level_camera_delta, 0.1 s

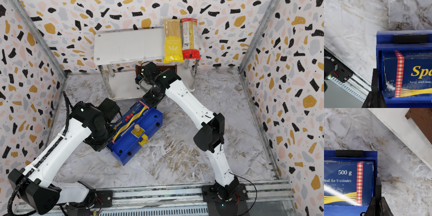R -53 757 512, -29 93 23, 64 1 77, 7. L -236 751 296, -8 100 3, 64 2 77, 7. Camera 949, 0 85 53, 100 0 0

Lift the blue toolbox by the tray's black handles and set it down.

R500492501503499502493 L501497501502499499493
